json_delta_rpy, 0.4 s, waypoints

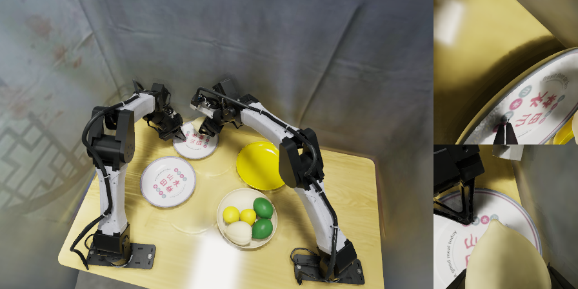R 464 95 71, 24 58 -78, 94 -35 3, 65. L 434 179 19, 2 -53 -85, 33 -80 51, 0. Camera -129 24 855, 54 2 -84, 6 -100 1

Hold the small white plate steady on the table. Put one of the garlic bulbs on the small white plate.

{"right": {"position": {"x": 4.2, "y": 3.1, "z": -29.7}, "rotation": {"roll": 0.5, "pitch": 1.8, "yaw": 0.5}, "grip": 0.63}, "left": {"position": {"x": -5.1, "y": 3.1, "z": -8.8}, "rotation": {"roll": 1.6, "pitch": 1.3, "yaw": 0.0}}}
